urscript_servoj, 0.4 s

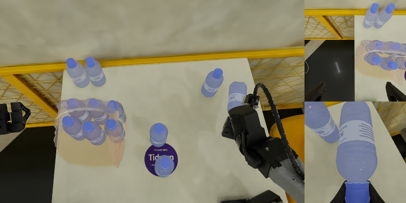R joints 19 63 36 -29 22 33, 277 -281 109, 61 -19 -77, -34 -94 -4, 30. L joints 13 76 97 -83 7 11, 277 353 309, 48 -1 -88, 0 -100 2, 93. Camera 68 14 821, 39 -3 -92, -7 -100 0
servoj([0.3337, 1.0937, 0.6252, -0.5147, 0.3861, 0.5750]) # right
rq_move(174) # right
servoj([0.2287, 1.3340, 1.6906, -1.4401, 0.1244, 0.1954]) # left
rq_move(0) # left

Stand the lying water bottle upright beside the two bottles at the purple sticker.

servoj([0.4396, 1.2964, 1.0472, -1.0774, 0.3204, 0.9714]) # right
rq_move(255) # right
